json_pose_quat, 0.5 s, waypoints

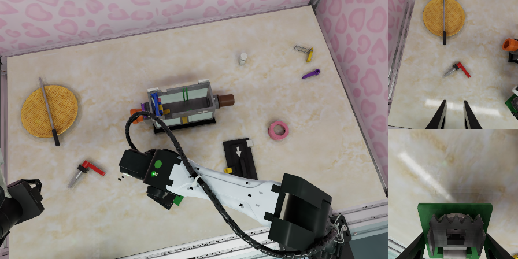R 207 52 52, -7 4 -100, 71 -70 -8, 69. L 254 323 240, 51 -1 -86, 16 -98 10, 21. Camera 156 3 767, 27 -6 -96, -21 -98 0
{"right": {"position": [0.207, 0.052, 0.052], "rotation": [0.030, -0.922, -0.386, 0.026], "gripper": 0.069}, "left": {"position": [0.254, 0.323, 0.240], "rotation": [0.028, 0.960, 0.090, 0.265], "gripper": 0.021}}

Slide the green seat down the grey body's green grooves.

{"right": {"position": [0.155, 0.004, 0.102], "rotation": [0.142, -0.981, -0.090, 0.097], "gripper": 0.058}}
